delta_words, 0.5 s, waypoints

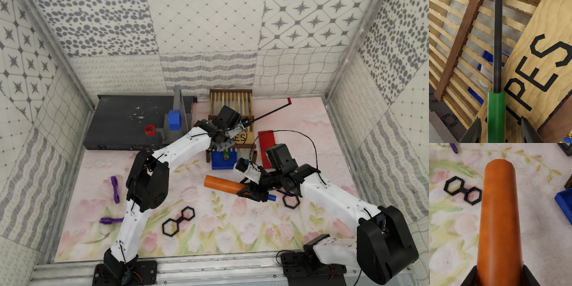R 76 806 363, -74 67 9, 28 19 94, 41. L 20 829 603, 13 80 58, 45 47 -76, 39. Camera 928, -2 82 57, 100 2 0

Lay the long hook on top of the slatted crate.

R close 41 L left 58 up 80 near 141 tipnear 1 cw 25 open 18
